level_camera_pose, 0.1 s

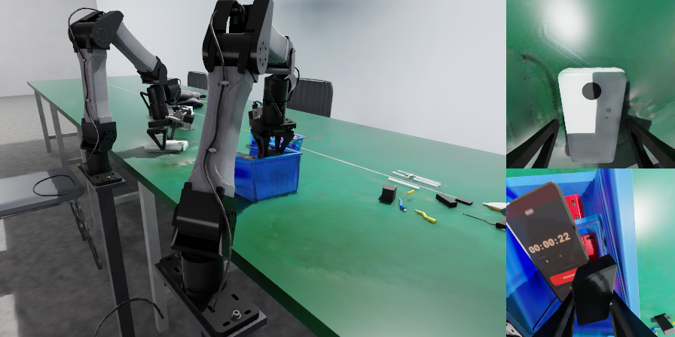R 45 270 840, -5 99 10, 90 1 44, 43. L -308 333 1171, 12 99 -1, -6 0 -100, 92. Camera 361, 0 35 94, 100 0 0
R511568460495599510590501544043 L423583543512599499494500400092

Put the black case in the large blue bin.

R511567460495599510589500545000 L423584543512599499494499400092
